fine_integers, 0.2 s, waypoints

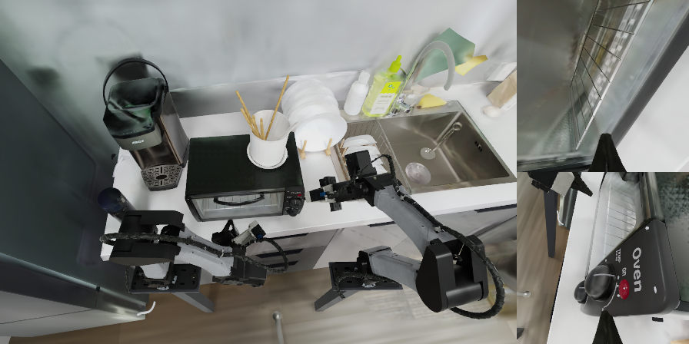R 201 -134 153, 13 80 -58, 90 15 40, 0. L 149 109 88, 95 4 -31, -26 -43 -86, 0. Camera -181 11 899, 54 1 -84, -1 -100 -1
20095,-13419,15264,-14117,-20458,-11539,0,14892,10930,8809,-18123,11036,-12727,0

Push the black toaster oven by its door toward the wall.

14169,-11507,10855,-17365,-19654,-9050,0,14507,12207,8317,-20286,8944,-14547,0
